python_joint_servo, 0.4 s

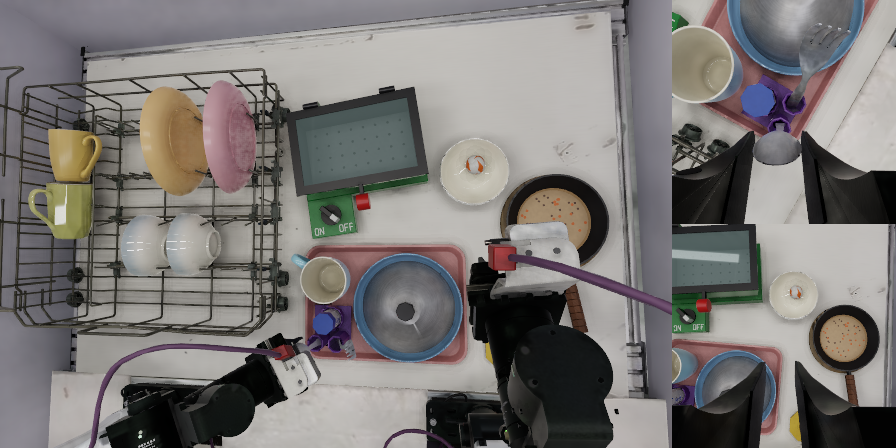R joints 3 65 89 -60 -2 -1, 284 -283 359, 81 8 -58, 9 -100 -1, 23. L joints -68 74 55 -25 -5 -6, 142 -15 174, 34 -64 -69, -87 -49 2, 35. Camera 288 -206 876, 8 19 -98, 0 -98 -19
right.servo_j([0.060, 1.127, 1.549, -1.039, -0.031, -0.017])
right.gripper.move(0.023)
left.servo_j([-1.188, 1.284, 0.955, -0.432, -0.084, -0.099])
left.gripper.move(0.035)

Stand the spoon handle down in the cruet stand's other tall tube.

left.servo_j([-1.186, 1.293, 0.939, -0.409, -0.083, -0.098])
left.gripper.move(0.000)
